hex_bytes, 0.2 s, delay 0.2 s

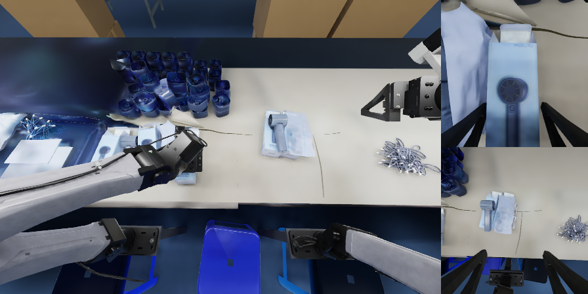R 368 247 220, 1 88 48, 100 0 -1, 92. L -130 503 212, -1 87 50, 100 0 1, 88. Camera 555, 0 89 46, 100 1 0

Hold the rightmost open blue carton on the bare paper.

8008008008008008000007FC8028097EF7FE80E21F
